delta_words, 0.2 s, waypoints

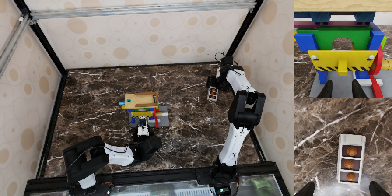R 407 843 618, 3 95 30, 96 5 -26, 77. L -24 822 374, -6 25 97, 100 0 7, 30. Camera 927, 0 84 54, 100 0 0

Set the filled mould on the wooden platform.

R right 10 down 22 near 8 tipnear 4 cw 4 tipright 2 open 1 L tipaway 0 open 1
